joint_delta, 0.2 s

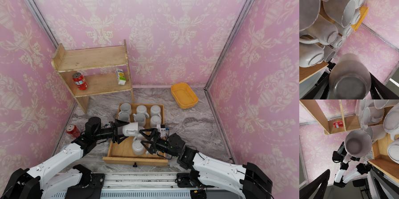R joints 57 51 18 27 -9 99, 163 -16 229, 42 90 -11, -20 -2 -98, 93. L joints -25 59 26 10 42 -107, 224 75 196, 33 -90 -29, 59 -4 80, 75. Camera -125 -55 890, 63 0 -77, 0 -100 -1

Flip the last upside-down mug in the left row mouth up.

R498491499514499493501 L493485502561530494487
